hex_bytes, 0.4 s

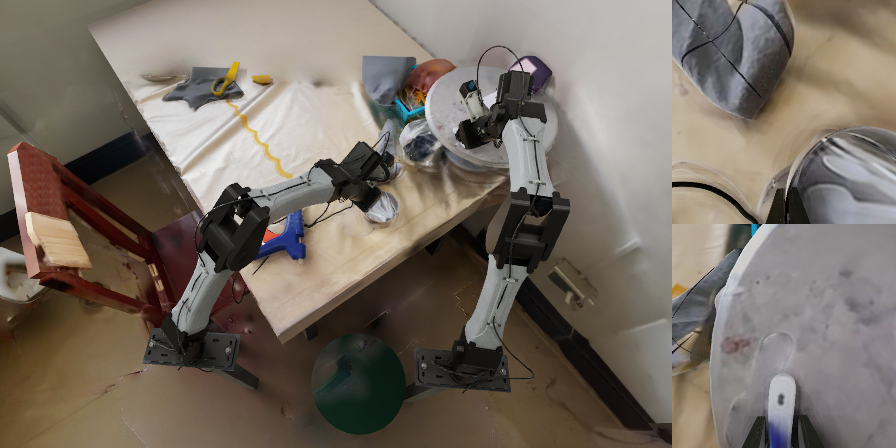R 322 792 660, -24 83 51, 91 1 41, 21. L 91 903 552, 39 85 36, 68 1 -74, 4. Camera 956, 0 89 46, 100 0 0

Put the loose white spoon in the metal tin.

800800800800800800FFF7408169337F281580AFFF
